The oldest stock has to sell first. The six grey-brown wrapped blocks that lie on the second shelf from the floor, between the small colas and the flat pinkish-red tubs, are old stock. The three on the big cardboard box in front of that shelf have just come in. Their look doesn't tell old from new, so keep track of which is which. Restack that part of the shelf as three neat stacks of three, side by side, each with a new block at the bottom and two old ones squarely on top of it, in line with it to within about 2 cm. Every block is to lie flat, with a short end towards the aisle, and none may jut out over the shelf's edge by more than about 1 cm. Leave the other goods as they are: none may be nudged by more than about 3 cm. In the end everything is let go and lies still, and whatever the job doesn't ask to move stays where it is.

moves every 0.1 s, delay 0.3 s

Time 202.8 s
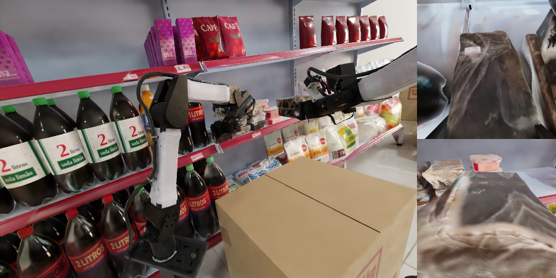C517 R586544415479530593598502522070 L504559432462564567588503547083

L514481498503501496500
L516481491503502495500
L520481482504504495500
L523479469504507495500
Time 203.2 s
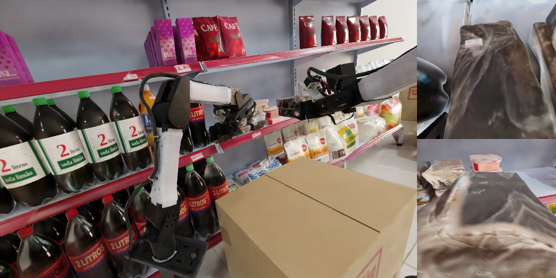C517 R586544415479530593598502522070 L503561431461565565588506547091

L523478457503509495500
R487500497500499500490 L512475444499514495500
R474500493500498500490 L503471439496518494500
R459499487501496500490 L483466438490522493500
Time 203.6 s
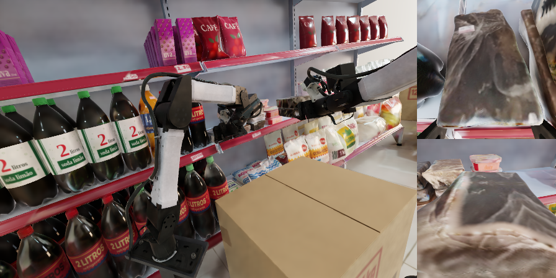C517 R586544415479530593598502522070 L509561423463566566591509542091

R447496482501493500490 L469466437485526494500
R441491479502492500490 L460471437483532495500
R441488478503493500490 L459475436484537495500
R446489479503495501490 L459479436487541495500
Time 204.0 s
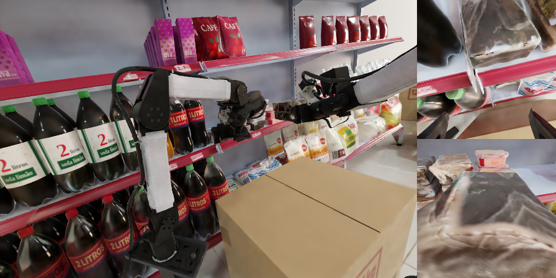C517 R579547413477532592597502524070 L506557405475572564596510526091

R451492481502496501490 L460481436489543495500
R452496482501496500490 L461482437494544494500
R452498483500497500490 L464483439498545494500
R451498482500497500490 L472485448501541494500
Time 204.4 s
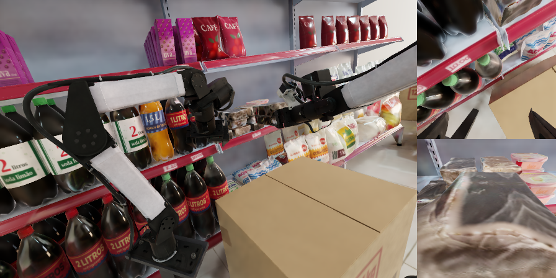C517 R557545406466531589593501536070 L490551384497583556599508493091

R449497482501497500490 L480486456503537494500
R455496484501498500490 L492490469504529496500
R461496488501499500490 L499491477504524496500
R473496494501501500490 L503492484504518496500
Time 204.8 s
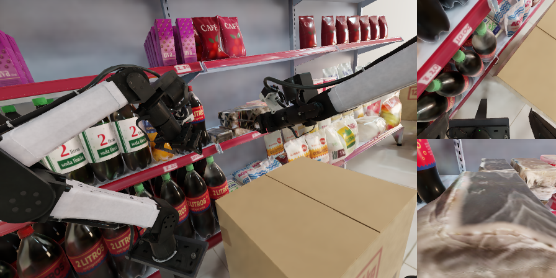C517 R539545399458531586590501544070 L475547366521585549591501459091

R482496500501502500490 L503492488504513496500
R490496505501504500490 L504491490505511496500
R494496507501504500490 L503491493505508496500
R496496508501504500490 L502491494504506496500
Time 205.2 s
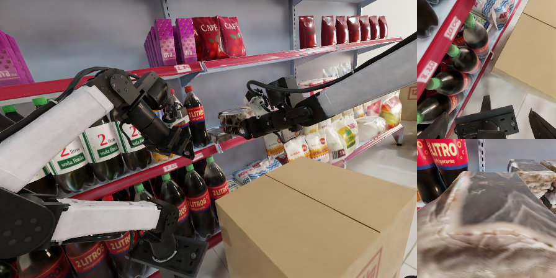C517 R525545392453531582587501550070 L472546361529585545583501445091

R496496509501503501490 L502492494504505496500
R496496509 L502491494505504496500
R496496508 L501492496504503497500
R496496508 L501494498503502498500
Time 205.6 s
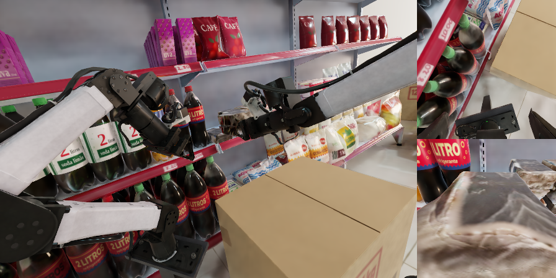C517 R524545391454531583587500549070 L472546359532584544580500440091

R496496508 L501495500
R496497507 L500496500
R498498504 L500496501
R499498502 L500496501
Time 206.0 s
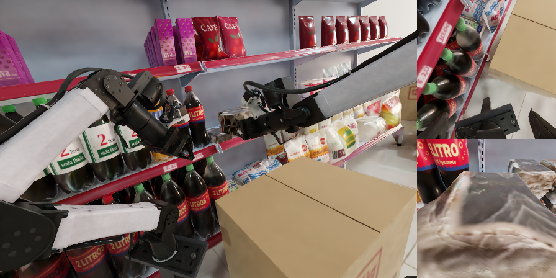C517 R524544392454531584588501548070 L473545358535583544578500438091

L500496501
L500497501
L499498501
hold
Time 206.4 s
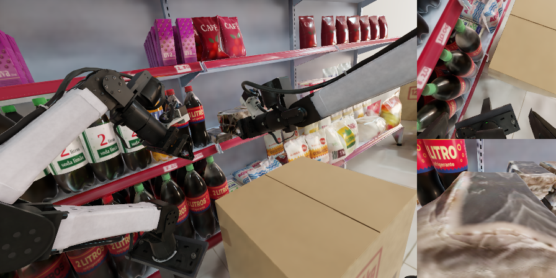C517 R523544393455530584588500547070 L473545358536582545578501437091

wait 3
R500500506
R499500513
R495499527
R492500536
